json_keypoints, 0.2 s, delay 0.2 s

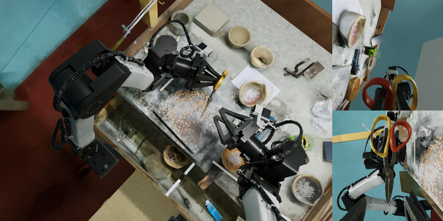R 339 -13 171, 11 99 -9, -12 -7 -99, 55. L 426 62 142, 43 -90 -3, 25 8 97, 15. Camera 145 21 740, 17 14 -97, 69 -72 2
{"right": {"points": [325.3, -132.2, 181.3, 343.2, -10.7, 208.0, 334.1, -16.1, 134.0]}, "left": {"points": [374.8, 170.3, 146.2, 430.2, 63.2, 159.2, 421.5, 60.4, 125.1]}}

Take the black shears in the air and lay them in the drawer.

{"right": {"points": [343.6, -100.1, 181.7, 359.0, 21.9, 208.3, 347.7, 16.3, 134.1]}, "left": {"points": [373.9, 169.9, 148.8, 426.4, 61.7, 155.4, 421.8, 60.1, 136.0]}}
